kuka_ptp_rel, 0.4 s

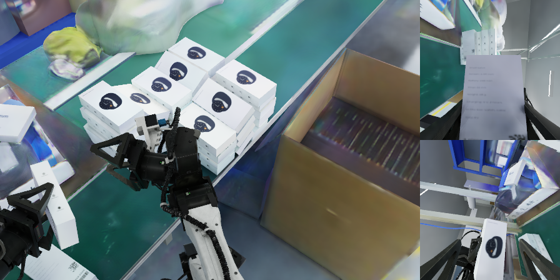R joints -34 35 25 6 -61 75, 256 -224 279, 89 46 -3, 6 -19 -98, 93. L joints -37 80 48 18 33 -78, 282 -97 250, 33 -92 -21, -1 -22 98, 79. Camera -203 -6 912, 40 -48 -78, -77 -63 -1

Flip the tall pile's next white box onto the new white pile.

R: PTP_REL {A1 -9.51, A2 3.03, A3 6.06, A4 -12.26, A5 1.24, A6 -21.80}
R: GRIP(93.5)
L: PTP_REL {A1 -3.33, A2 -1.83, A3 4.07, A4 -17.65, A5 -13.76, A6 9.65}
L: GRIP(67.8)
